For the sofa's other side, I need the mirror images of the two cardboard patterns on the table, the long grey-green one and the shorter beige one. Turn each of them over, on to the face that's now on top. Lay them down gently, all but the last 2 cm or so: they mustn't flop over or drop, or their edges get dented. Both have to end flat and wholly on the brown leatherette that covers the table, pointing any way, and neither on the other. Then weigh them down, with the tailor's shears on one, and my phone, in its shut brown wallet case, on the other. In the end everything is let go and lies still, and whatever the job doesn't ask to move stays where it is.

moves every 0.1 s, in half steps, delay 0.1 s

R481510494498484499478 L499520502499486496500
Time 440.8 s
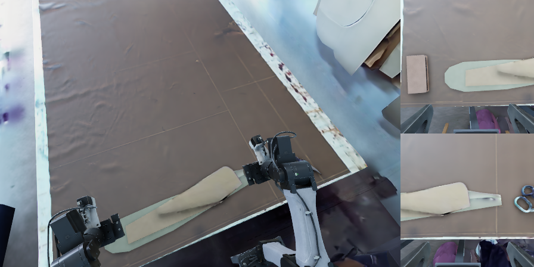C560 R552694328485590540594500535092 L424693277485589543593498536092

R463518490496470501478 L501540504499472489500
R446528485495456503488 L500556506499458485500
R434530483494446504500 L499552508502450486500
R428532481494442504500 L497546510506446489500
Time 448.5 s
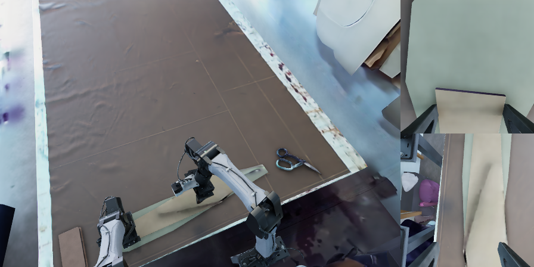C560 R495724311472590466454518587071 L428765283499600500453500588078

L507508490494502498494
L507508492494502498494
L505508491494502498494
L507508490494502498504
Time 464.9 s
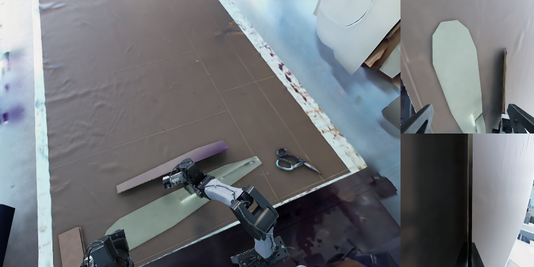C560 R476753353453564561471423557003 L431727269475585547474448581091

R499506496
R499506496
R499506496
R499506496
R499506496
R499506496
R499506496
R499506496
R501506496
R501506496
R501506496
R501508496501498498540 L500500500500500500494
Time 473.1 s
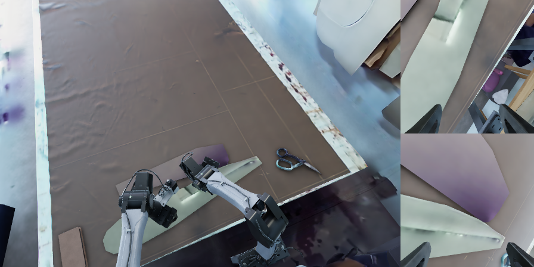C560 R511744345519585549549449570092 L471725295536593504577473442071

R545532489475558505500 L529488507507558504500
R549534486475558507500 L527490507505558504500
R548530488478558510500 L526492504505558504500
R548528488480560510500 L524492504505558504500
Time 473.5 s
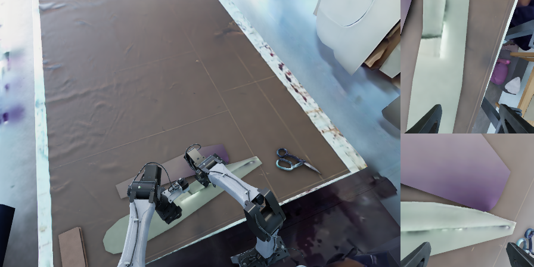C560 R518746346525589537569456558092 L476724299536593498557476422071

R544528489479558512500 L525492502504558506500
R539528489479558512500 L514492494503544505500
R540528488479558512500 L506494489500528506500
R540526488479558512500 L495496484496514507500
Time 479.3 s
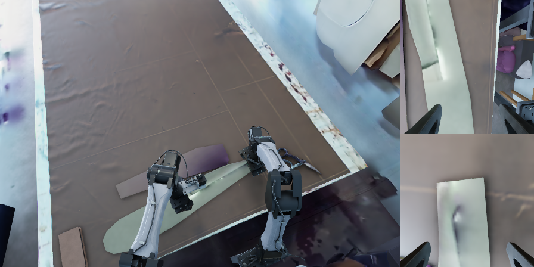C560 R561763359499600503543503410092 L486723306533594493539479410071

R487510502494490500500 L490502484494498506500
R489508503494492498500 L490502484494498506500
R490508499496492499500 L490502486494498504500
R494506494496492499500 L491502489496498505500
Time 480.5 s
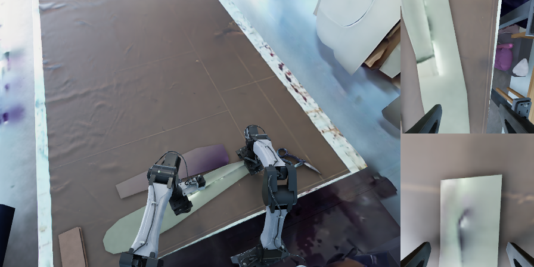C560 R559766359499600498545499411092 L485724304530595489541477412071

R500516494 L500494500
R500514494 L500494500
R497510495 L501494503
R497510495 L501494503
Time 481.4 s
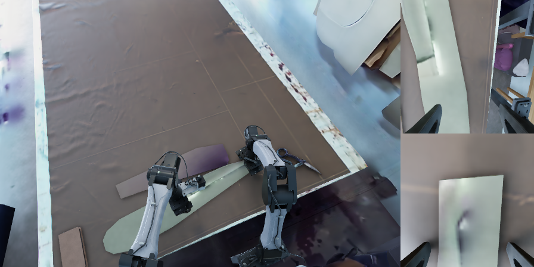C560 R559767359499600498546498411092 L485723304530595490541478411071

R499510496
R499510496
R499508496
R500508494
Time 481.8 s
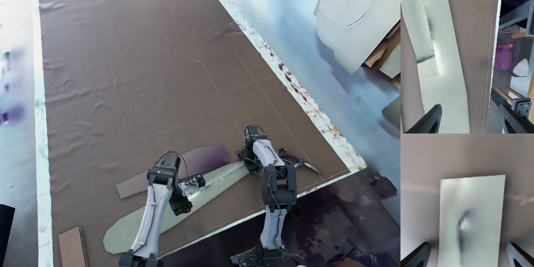C560 R559767359499600498547498412092 L485723304530595490541478411071

R500508494
R500508494
R500508494
R500508494
R500508494
R500508494
R500508494496502501494
R500508494496502501494
R501508492496502501487
R502508492496502501487
R503508490496502501487
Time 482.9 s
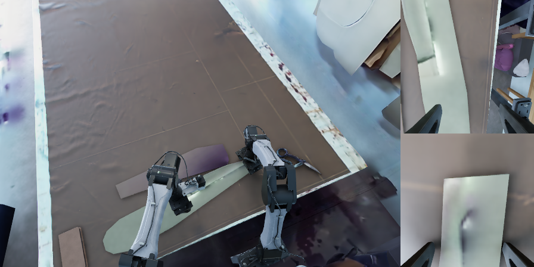C560 R559767359499600499547499412076 L485723304530595490541478411071

R503508490496502501487
R503508490496502501487
R503508490496502501494
R503508490496502501494
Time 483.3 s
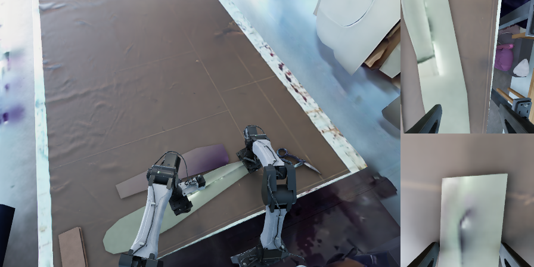C560 R559767359499600498547499412073 L485723304530595490541478411071

R515502492496504501494
R526496491496504501504
R524496491496504501500
R529496488496504501500
R538494487496506501500
R542494486496506501500
R542494486496506499500
R545492485496506499500
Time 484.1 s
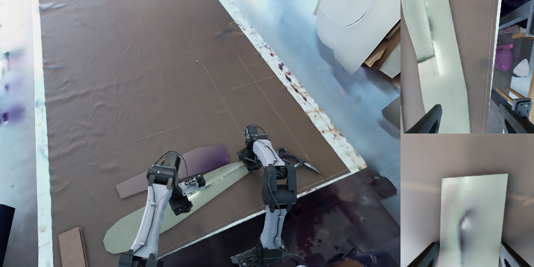C560 R560767359498600498547499412073 L485723304530595490541478411071

R545492485496506499500
R549492486497506497500
R551490485497508497500
R544490487497506497500
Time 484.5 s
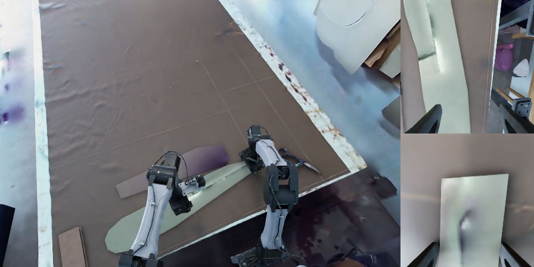C560 R562767359497600497546499411073 L485723304530595490541478411071

R540490488497506495500
R535490488497506495500
R533490488497506495500
R533490488497506495500
R533490488497506495500
R533490488497506495500
R533490488497506495500
R532482500513504500500
R527472513528504505500
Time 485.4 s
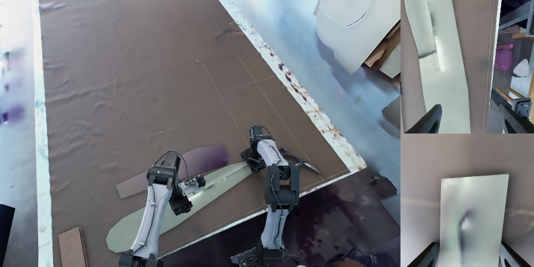C560 R563767359497600498546500411073 L485723304530595490541478411071

R528462511535504509500
R525454514539502510500
R520444521543500510500
R516432530549498511500
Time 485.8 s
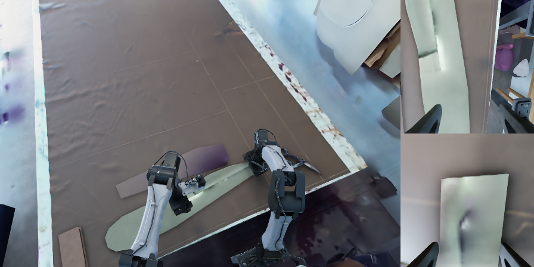C560 R564765356491599509543512411073 L485723304530595490541478411071

R513418531556496514500
R513406531564496516500
R513394531570494518500
R509384537574492518500
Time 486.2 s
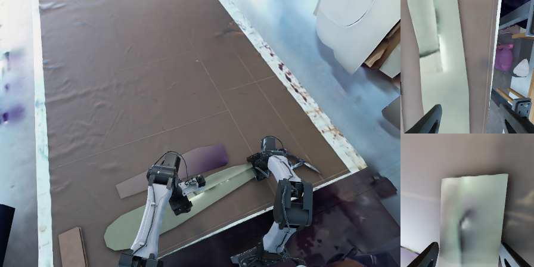C560 R566762353484596524540528413073 L485723304530595490541478411071

R505382537575490520500
R505382535577490521500
R507384530579490521500
R508382528579490521500
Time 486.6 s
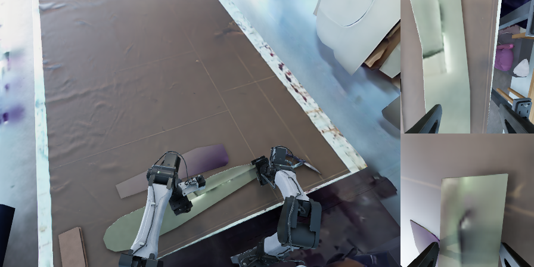C560 R568757350475586544536551421073 L485723304530595490541478411071

R506380527582490520500
R506378527582488520500
R507376523584488519500
R510374522584488519500
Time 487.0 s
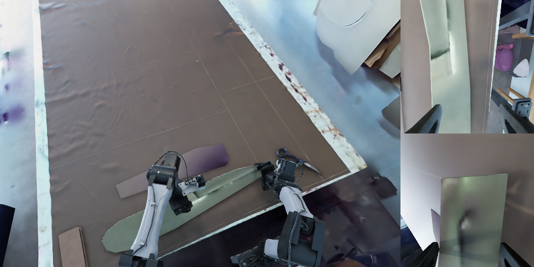C560 R569753347467571562529571435073 L485723304530595490541478411071

R513374519585490517500 L500506500498502499500
R514374515584490514500 L500512500
R516400503569494514500 L500530500493500502500
R516422497555498513500 L498546499489500503500
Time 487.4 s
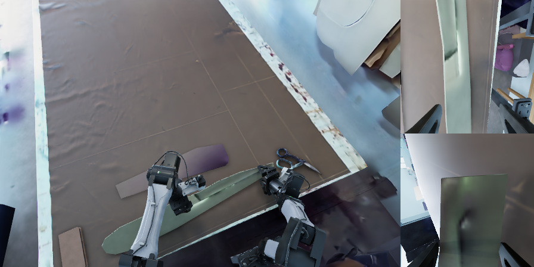C560 R571750344460551576521586453073 L485723304530595491541479411071

R515428500543500510500 L499548496486500504500
R509426511536498505500 L498562493482500505500
R508424520533496502500 L498570493479500506500
R508428520529496501500 L496578492477500505500
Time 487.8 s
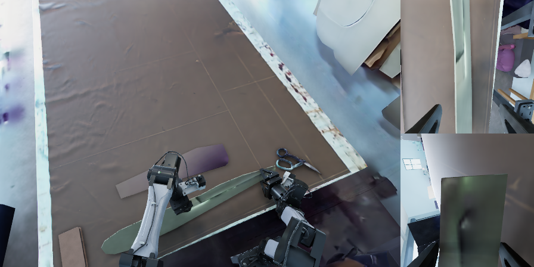C560 R571749342459544580517590460073 L485725305530595491541478411071

R509434518525498502500 L496574492477500505500
R510438516523500501500 L496568492479500506500
R510438516523500501500 L496562492481500507500
R508442515521500500500 L497562491479500506500
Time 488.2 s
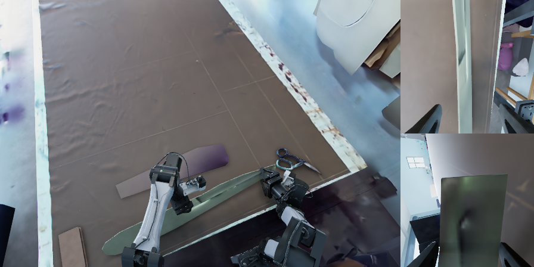C560 R572747342458540581517592464073 L485729305530595488541476412071

R506452513516500501500 L495566490479500506500
R505468510510500501500 L495566490479500508500
R506484506 L494566487479500508500
R504492506 L494558487481500507500
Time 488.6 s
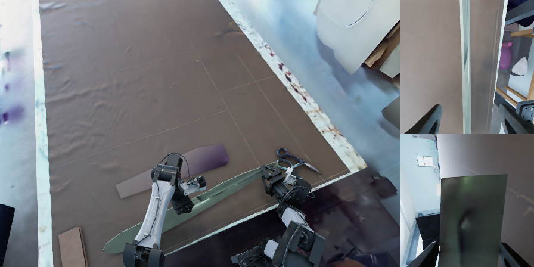C560 R572742343458534584517594471073 L486732305529594485540474412071

R503494503 L494552487481500507500
L494548487481500507500
L494546487483500507500
R498504499 L494544487483500507500
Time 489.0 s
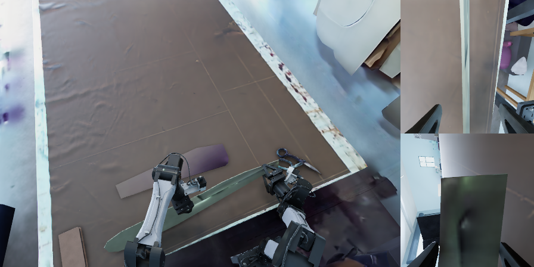C560 R573740344458533584517594472073 L486734305529594484540473413071

R498506499 L494542487484500505500
R499506497 L492538487486500506500
R499506497 L493526489490500505500
R499506497 L494510494
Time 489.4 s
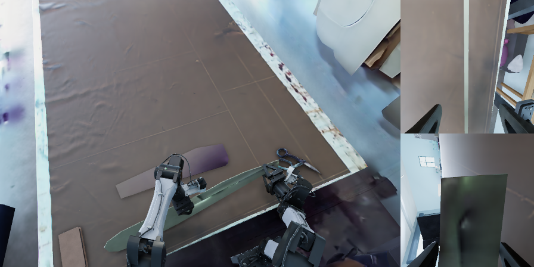C560 R573740344458533584517594472073 L485739304527594478541468415071

R499506497
R498506499
R500506500
R498506499
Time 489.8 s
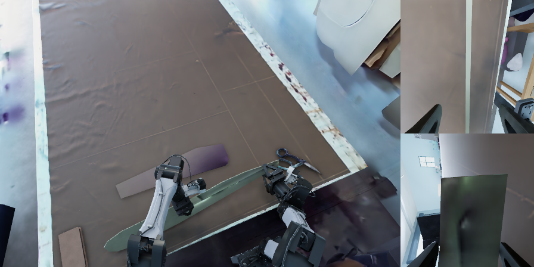C560 R573740344458533584517594472073 L485739303527594478541468415071

R498504499
R501504498
R501504498
hold
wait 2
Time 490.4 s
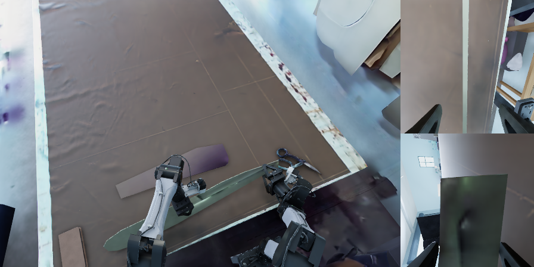C560 R573741344458534584517594471073 L485739303527594477541468415071

hold
hold
hold
hold
L500498500500500500460
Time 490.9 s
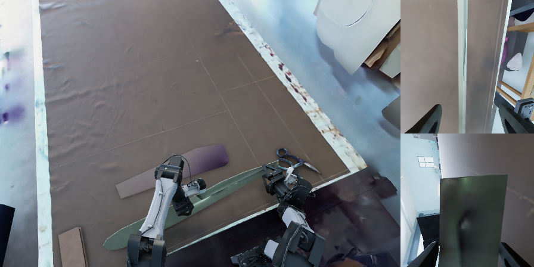C560 R572741344457534584517594470073 L485739303527594477541468415071

L500498500500500500460
L500498500500500500460
L500498500500500500468
L500498500500500500479
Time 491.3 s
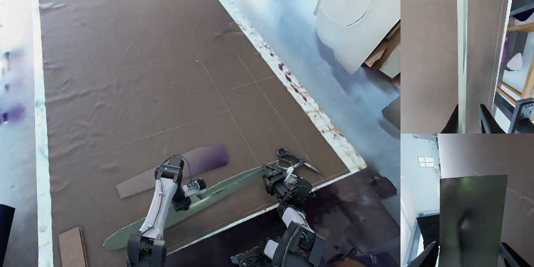C560 R572741344457534584516594470073 L485739304526594478541469414003

L503496499
hold
hold
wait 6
R501500503501502498520
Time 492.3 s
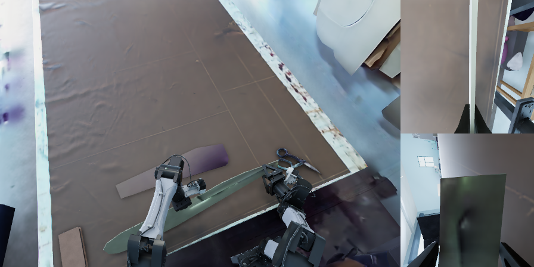C560 R572741344457534584515594470076 L485739303526594477541468415002

R501500503501502498520
R504500501502500494513
R506500502505500491500
R504500501505500491500
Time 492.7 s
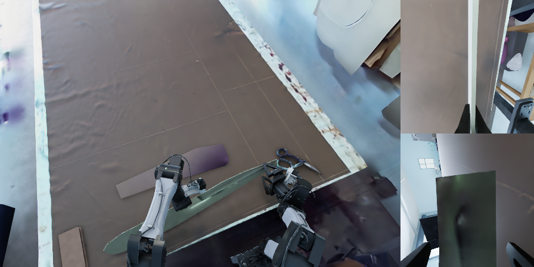C560 R572741344457534584513594468091 L485739303526594478542468415002

R502500501505498491500
R506498500499498489500
R507496498495498490500
R508492496490500491500
R509496492488500492500
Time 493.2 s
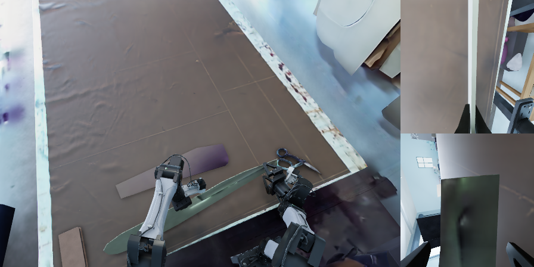C560 R573739344458536584518593469091 L485739303526594478542468415002

R508502488483500495500
R509508486480500496500
R509508484480500496500
R509508484480500496500
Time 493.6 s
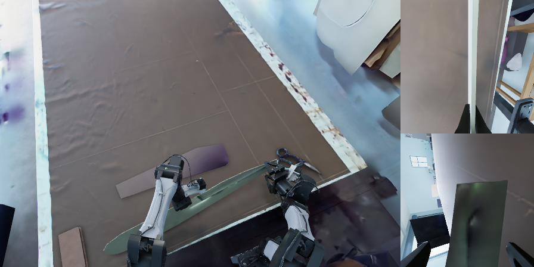C560 R575737344460542581521591464091 L485739303526594477542468415002

R507506483480500496500
R507506483480500496500
R507504485480500496500
R507504485480500496500
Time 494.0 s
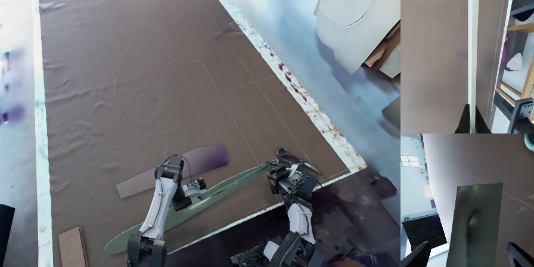C560 R576737343461548578524587458091 L485739303526594477542468415002

R507504485480500496500
R507504483480500496500
R507502483478500495500
R507500483477500495500
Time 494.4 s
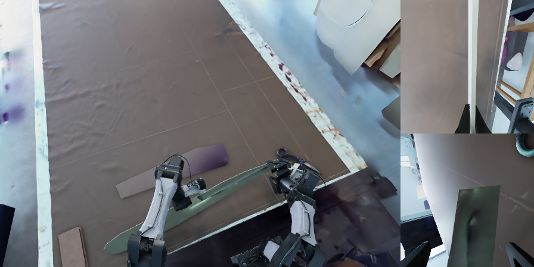C560 R578735343463555575527583452091 L485739303526594477541468415002

R512498483470502490500
R512498481464500488500
R518496485454500485500 L498504508504498501498
R519502485446500485500 L495506515507498504498
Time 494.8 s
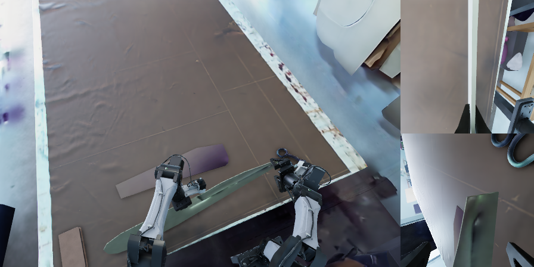C560 R582729344470564570533576445091 L485739304526594477541468415002

R520510490440500485500 L494494525518498508498
R523516486436504484500 L492482531529498514498
R526516490435506481500 L490470539542496520498
R528516490435506479500 L491454541551496523498
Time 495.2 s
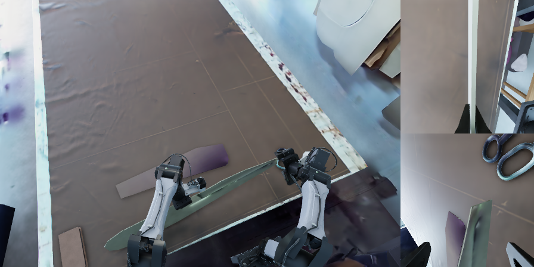C560 R587724348479580556540559430091 L485740307523596484542475413002

R533514494436508477500 L492446539557496525498
R535512495436508477500 L490446539562494524498
R537512495436510477500 L486460536560492523498
R538510493436512477500 L486468537560490523498
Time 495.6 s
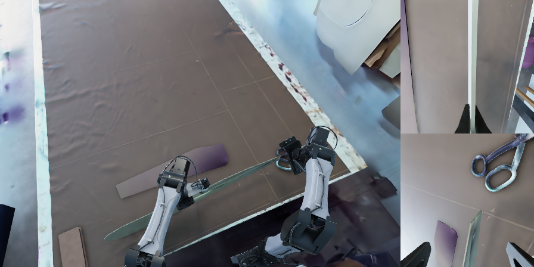C560 R594719355492592539546538420091 L485735309514599505541499409002

R532516485439512480500 L487472542562490524498
R526520477442512485500 L489470549566490523498
R514528463452510493500 L489466553570490523498
R503534457461510498500 L488462557573488521498
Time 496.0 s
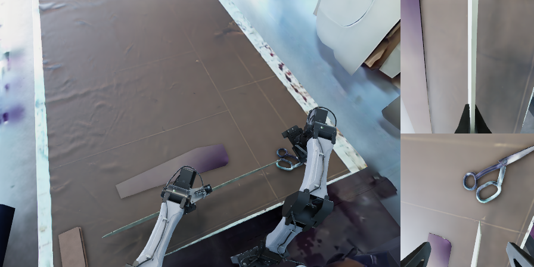C560 R600716361503597525547520414091 L485737308504597522538519410002

R494536454468508502500 L489460561575488520498
R494532467474506502500 L488458563578486519498
R493530475479506502500 L488454563580486519498
R495530477480506502500 L488448563582486518498
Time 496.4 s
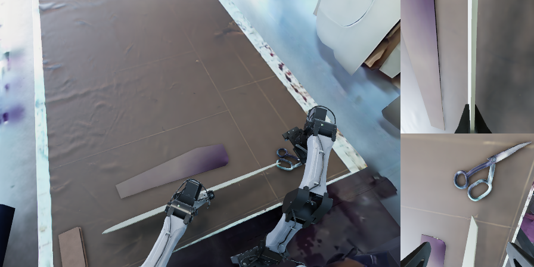C560 R600717357504598518545514412091 L485740309494590542533542415002

R495526482484504503500 L489438566585486517498
R498520487489504503500 L491430567589486516498
R499512491493502502500 L492422565589486516498
R498508493 L491418560588488514498
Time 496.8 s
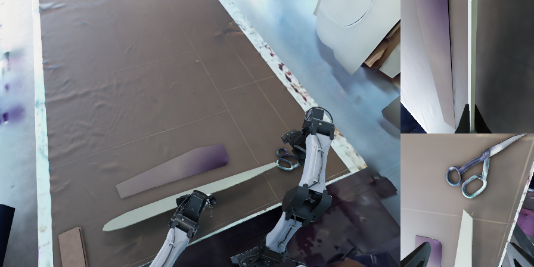C560 R599720355504599512544509410091 L485744311486577562525563427002

R499504497 L485438539573488515498
R499504497 L482454524556488514498
L482458515547488511498
R498504499 L485460514537488503498
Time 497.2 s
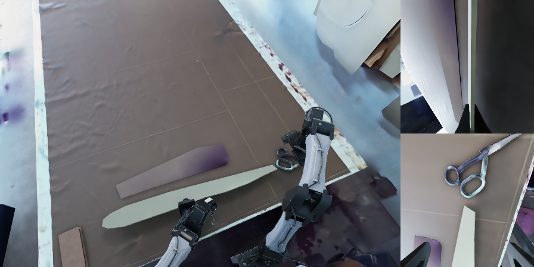C560 R599720355503599511543509410091 L484748311480567572516574435002

L485464514528488498498
L486470510520486496498
L487478506516486497498
L486484504513486498498
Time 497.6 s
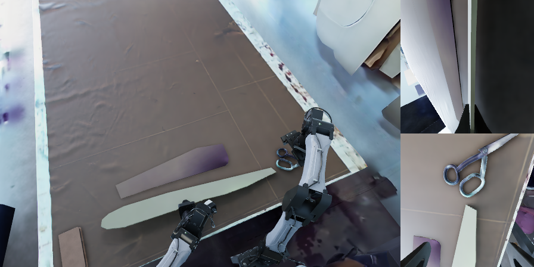C560 R599720355503599511543508410091 L484748310480566572515575436002

L486484504513486498498
L487488502511488497498
L487492500509488499498
L488496498508488501498
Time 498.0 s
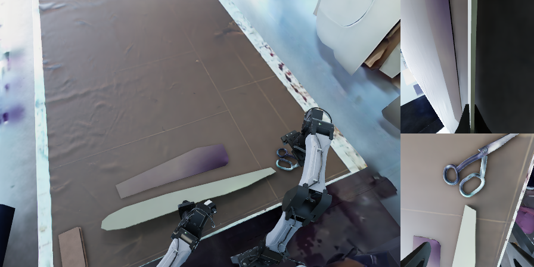C560 R599720355503599511543508410091 L484749310480567571516574435002

L485498500506488500498
L485500500506490502498
L486500498506490502498
L485498500507490504498
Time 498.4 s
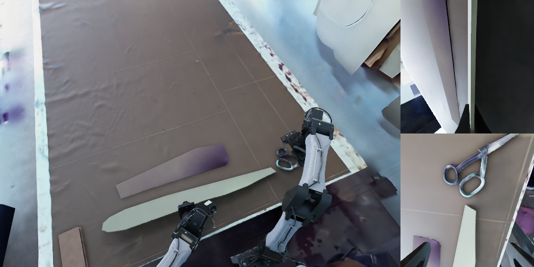C560 R599720355503599511543508410092 L484750309480568570518573434002

L485498500507490504498
L485498500507490504498
L485498500507490504498
L485498500507490504498
L485496501507492504498
L485498501507492504498
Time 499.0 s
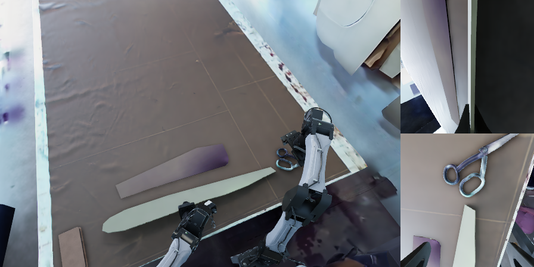C560 R599720355503599511543508410092 L484750309480568570518573434002

L485496501505492504498
L485496501505494504498
L487496502503496503498
L491496501
